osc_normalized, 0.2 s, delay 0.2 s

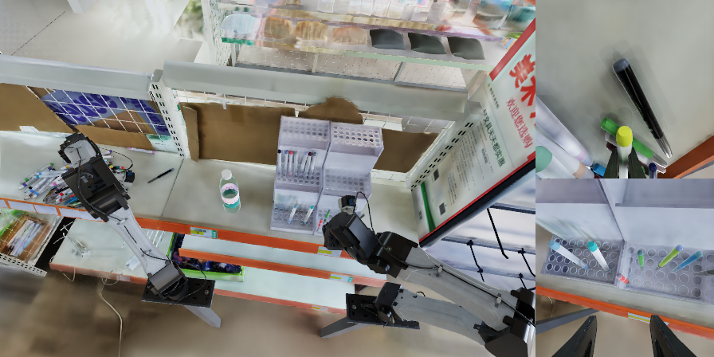R 185 -135 147, 61 23 -76, 14 -97 -19, 48. L 304 660 22, -8 16 -98, -94 -33 2, 9. Camera -157 44 926, 54 3 -84, 9 -100 2

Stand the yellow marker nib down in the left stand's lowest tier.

[0.000, 0.000, 0.000, 0.000, 0.000, 0.000, -0.06, 0.007, -0.005, 0.093, -0.011, -0.003, 0.000, 0.94]
